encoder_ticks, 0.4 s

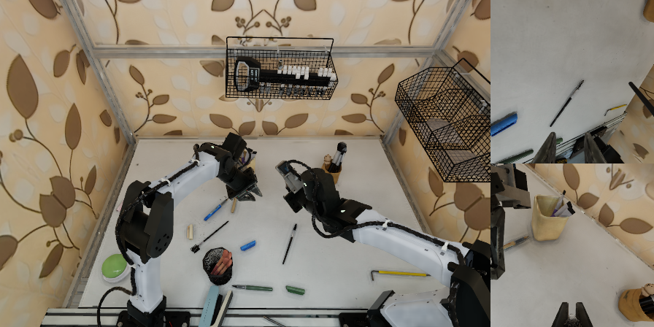R joints 39 77 50 -3 16 -16, 346 -80 208, 82 32 -48, 52 -77 37, 7. L joints -28 110 92 -52 31 -49, 343 20 142, 0 -59 -81, 26 -78 57, 25. Camera -141 44 857, 66 1 -75, 1 -100 -1
2497,2923,2622,2011,2231,1861,7,1725,3302,3094,1459,2404,1487,25

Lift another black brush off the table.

2284,3084,2911,1680,2316,2224,0,1739,3204,2933,1370,2134,2054,26
